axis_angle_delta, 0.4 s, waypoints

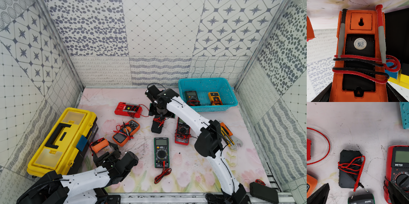R 425 -3 126, 35 -6 -94, -15 -99 1, 92. L 226 309 118, 76 64 -12, -64 76 7, 76. Camera -104 56 889, 63 -1 -78, -1 -100 1

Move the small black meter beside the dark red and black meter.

right position: -3.1 3.0 -1.9; rotation: -0.07 0.31 -0.95 4.1; gripper: 9.3
left position: 0.4 -0.3 0.0; rotation: -0.85 -0.51 0.14 3.5; gripper: 3.5
